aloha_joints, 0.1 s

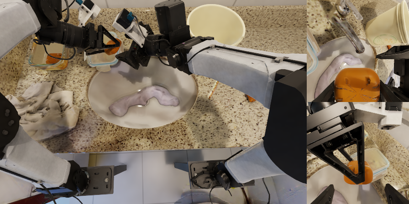R joints 26 102 64 6 -36 -26, 395 72 171, 37 83 -42, 93 -36 10, 79. L joints 2 109 86 -51 49 8, 410 117 156, 21 -75 -63, -32 -66 68, 65. Camera 54 3 564, 35 -4 -94, -5 -100 2
[0.034, 1.899, 1.496, -0.889, 0.861, 0.140, 0.68, 0.448, 1.777, 1.125, 0.109, -0.628, -0.461, 0.84]

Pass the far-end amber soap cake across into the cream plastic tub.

[0.034, 1.899, 1.496, -0.889, 0.859, 0.141, 0.55, 0.473, 1.814, 1.152, 0.152, -0.607, -0.429, 0.84]
